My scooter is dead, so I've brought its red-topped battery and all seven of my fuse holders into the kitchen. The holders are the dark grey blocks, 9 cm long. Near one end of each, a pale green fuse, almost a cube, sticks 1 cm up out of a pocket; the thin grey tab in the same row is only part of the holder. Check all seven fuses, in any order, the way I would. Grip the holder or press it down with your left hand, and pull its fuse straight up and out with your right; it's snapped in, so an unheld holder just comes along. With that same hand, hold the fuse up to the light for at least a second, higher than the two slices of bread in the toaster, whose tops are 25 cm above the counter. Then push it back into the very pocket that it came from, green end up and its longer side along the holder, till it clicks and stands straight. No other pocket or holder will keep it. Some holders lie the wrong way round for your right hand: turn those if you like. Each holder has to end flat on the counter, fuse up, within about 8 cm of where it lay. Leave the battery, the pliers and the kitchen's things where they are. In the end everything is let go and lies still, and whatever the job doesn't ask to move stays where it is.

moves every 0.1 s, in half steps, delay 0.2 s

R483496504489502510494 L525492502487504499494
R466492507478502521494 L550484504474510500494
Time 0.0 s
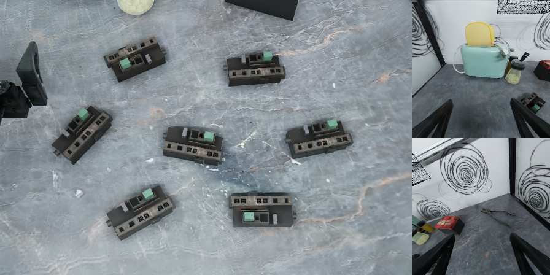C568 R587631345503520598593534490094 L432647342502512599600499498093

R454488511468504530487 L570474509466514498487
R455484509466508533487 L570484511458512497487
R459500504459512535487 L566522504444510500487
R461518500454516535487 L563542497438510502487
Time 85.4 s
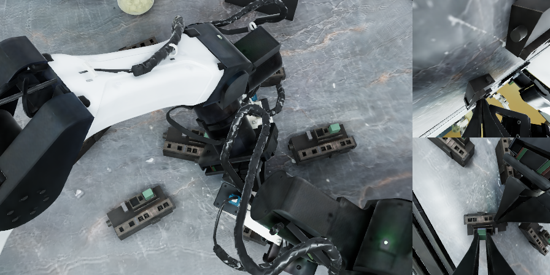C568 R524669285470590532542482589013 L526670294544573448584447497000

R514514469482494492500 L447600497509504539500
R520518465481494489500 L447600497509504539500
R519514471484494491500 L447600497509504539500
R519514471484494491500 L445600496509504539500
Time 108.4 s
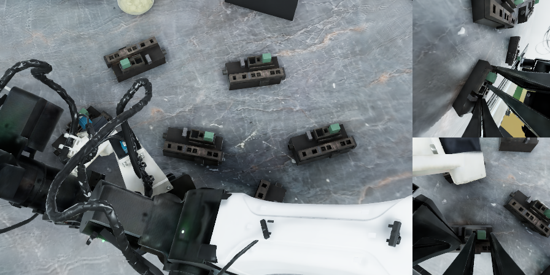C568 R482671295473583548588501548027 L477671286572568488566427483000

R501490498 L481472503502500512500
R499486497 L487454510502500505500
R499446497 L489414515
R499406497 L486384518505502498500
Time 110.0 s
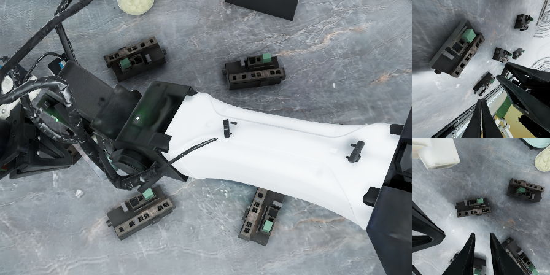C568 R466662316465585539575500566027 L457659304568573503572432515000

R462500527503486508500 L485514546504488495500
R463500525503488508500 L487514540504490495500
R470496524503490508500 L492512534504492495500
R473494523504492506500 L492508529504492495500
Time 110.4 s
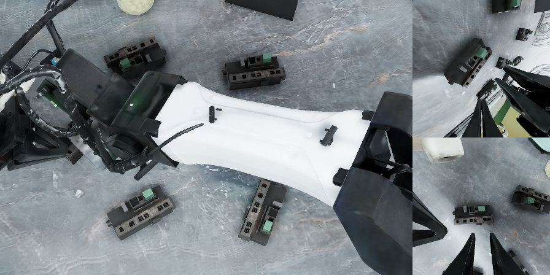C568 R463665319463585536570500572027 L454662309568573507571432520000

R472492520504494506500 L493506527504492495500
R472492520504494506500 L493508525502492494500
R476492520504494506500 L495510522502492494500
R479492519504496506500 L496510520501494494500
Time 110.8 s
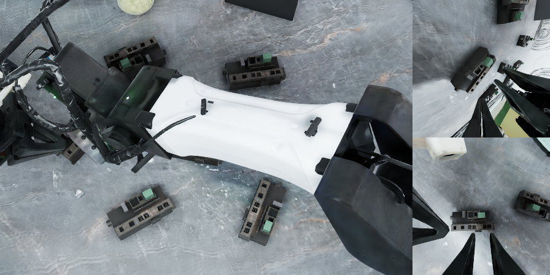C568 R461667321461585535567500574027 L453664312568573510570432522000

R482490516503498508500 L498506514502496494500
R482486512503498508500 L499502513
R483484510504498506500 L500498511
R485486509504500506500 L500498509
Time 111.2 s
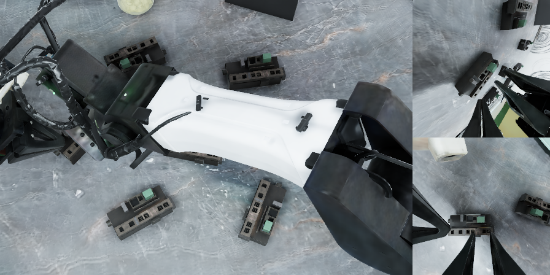C568 R460669323460585535566500575027 L452666313568572512569431524000

R487486510502500505500 L501498507
R485486509502500505500 L501498507
R488488508 L502498505
R493490506 L500500504
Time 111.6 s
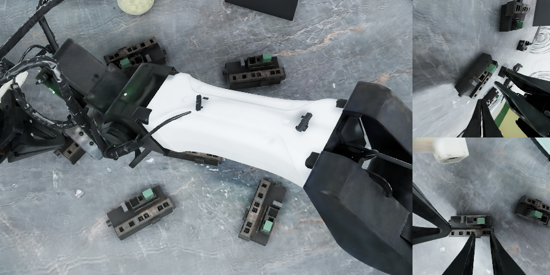C568 R459668323460584535566500575027 L452666314568572512568431524000

R499496502 L500498504
hold
hold
hold
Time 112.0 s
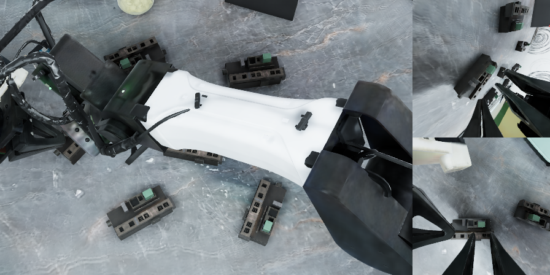C568 R458667324458583536566500575027 L452666314570571513567430524000

R487496510502498501500 L505510509
R477494518504498502500 L511522516
R478502516 L511530516
R491514507 L509532510
R503524499 L503532503
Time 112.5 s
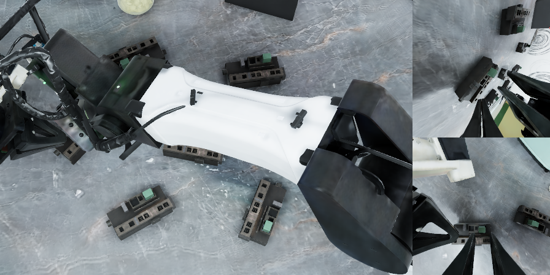C568 R454665327456582537565501576027 L452668316570571513567430525000

R503526497 L501530498
R503520499 L500522496
R503518497 L496520489497502507500
R506520496 L492522483493502512500
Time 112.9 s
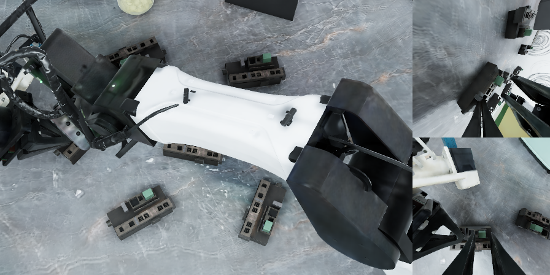C568 R454667327457582537565500576027 L453671317571570514566429524000

R506524496 L488526477489502515500
R509526495 L485528474488500519500
R509528493 L483528473487500520500
R511528494 L483528473488500519500
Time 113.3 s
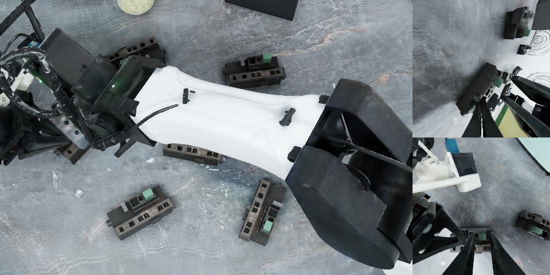C568 R453667327456581538565500576027 L453671317571569514565428523000

R509524493 L483528475488500519500
R509522493 L483528475488500519500
R509522493 L483528473488500519500
R509522493 L483528473488500519500
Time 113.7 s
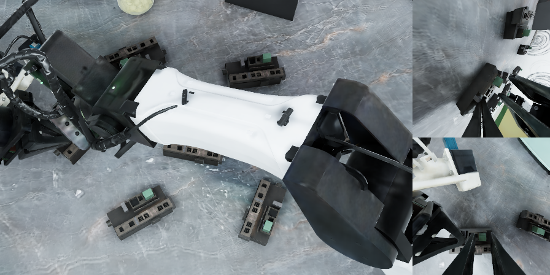C568 R453668327456581538565500576027 L453671317571569514565428523000

R509520493 L483528475488500519500
R506512496 L483528475488500519500
R503504499 L483528475488500519500
L483528475488500519500
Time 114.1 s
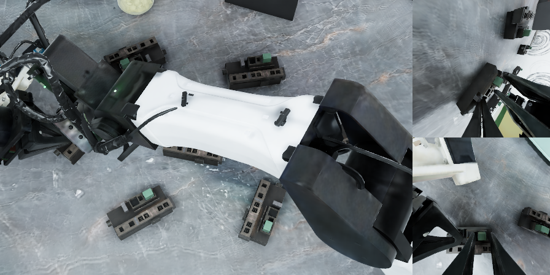C568 R455671327457583537565500576027 L453671317571569514565428524000

L483528475488500519500
L483528475488500519500
R500498500501500503494 L472552459479500528500
R498498499501500503494 L459576443471500537500
R500498500502500501487 L454588434466500542500
R494486504503500503488 L454586434466500542500
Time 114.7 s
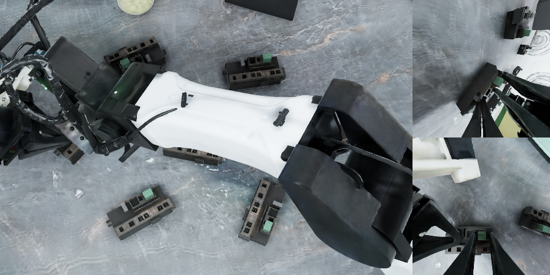C568 R455671326457583537565500576022 L453671317571569514566428524000

R491478505503500503490 L454586434466500542500
R482456512506500511492 L455584437466500542500
R473432517510500517495 L455584439466500542500
R476404516512500518495 L455584439466500542500
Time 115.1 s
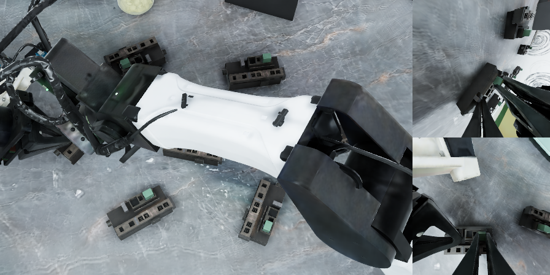C568 R455671327457583537565500576013 L453671317571569514566428524000

R477374514513500521504 L453584436466500542500
R479348513513500521500 L453584436466500542500
R477354512513500521500 L456584435466500542500
R483344508513500521500 L454586434466500542500
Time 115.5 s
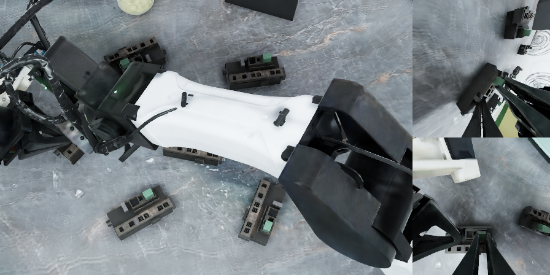C568 R455669327457583537565500576013 L453671317571569514566428524000

R499362502509500515500 L454584434466500542500
R509374495505500509500 L455584437466500542500
R511372494505500509500 L455584437466500542500
R512362492505500509500 L455584437466500542500
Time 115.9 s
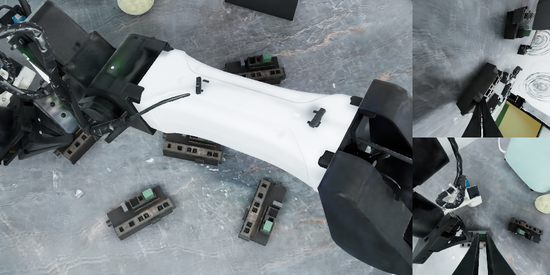C568 R451651329450576541565502576013 L453671317571569514566428524000

R514360493507500509500 L453584436466500542500
R517358492507500509500 L455584437466500542500
R520364489506500507500 L454584434466500542500
R523372488504500506500 L453584436466500542500
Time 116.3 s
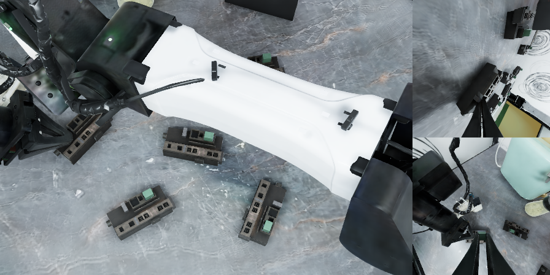C568 R450635329447574542564502576013 L453671317571569514566428524000

R522400490 L456584435466500542500
R522422490 L455584437466500542500
R522442490500502500500 L454584434466500542500
R518448493 L453584436466500542500
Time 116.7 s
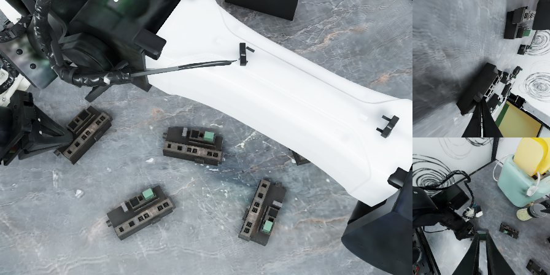C568 R451620328444570544564503577013 L453671317571569514566428524000

R515464496 L456584435466500542500
R512470497 L455584437466500542500
R510480498 L453584436466500542500
R510488498 L455584437466500542500
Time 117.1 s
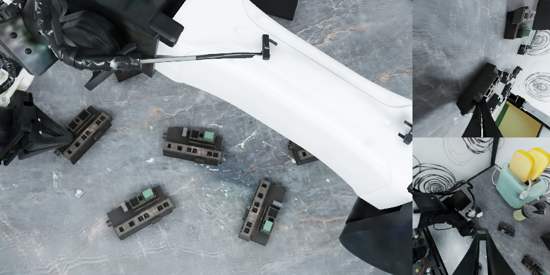C568 R452611328443569545564504577013 L453671317571569514566428524000

R512490498500502496500 L454584434466500542500
R510486498 L454584434466500542500
R510484498 L454584434466500542500
R506484501 L455584437466500542500
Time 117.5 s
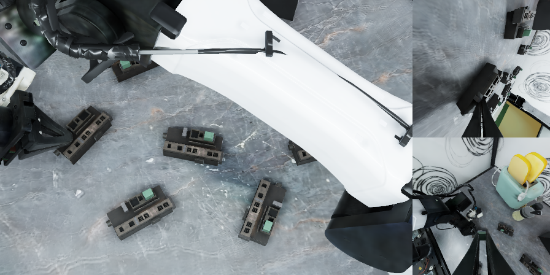C568 R452609327443569544564503577013 L453671317571569514566428524000

R508492501 L455584437466500542500
R508500501 L455584437466500542500
R506504501 L453584436466500542500
R506502501 L454584434466500542500
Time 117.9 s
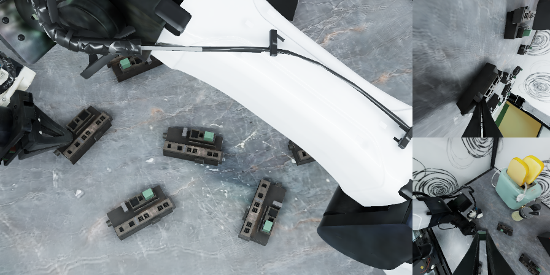C568 R452607327443569544564504577013 L453671317571569514566428524000

R506500502 L454584434466500542500
R504500502 L454584434466500542500
L455584437466500542500
L455584437466500542500
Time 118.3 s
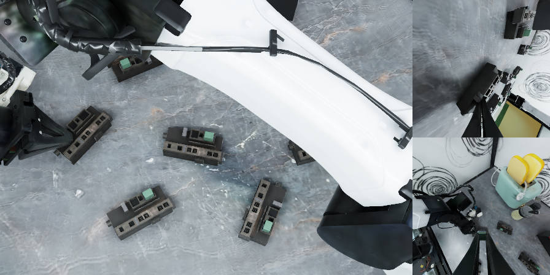C568 R453607327444570544564503577013 L453671317571569514566428524000

R501496503 L455584437466500542500
R501496503 L453584436466500542500
L455584437466500542500
L454584434466500542500
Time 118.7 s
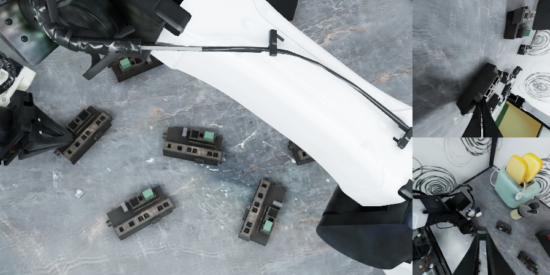C568 R453607328444570545565502576013 L453671317571569514566428524000

L454584434466500542500
L453584436466500542500
L455584437466500542500
L455584437466500542500
L453584436466500542500
L454584434466500542500
L454584434466500542500
R499532497493500497500 L453584436466500542500
R499562497487500494500 L455584437466500542500
R499586497482498492500 L455584437466500542500
R502574496480498496500 L453584436466500542500
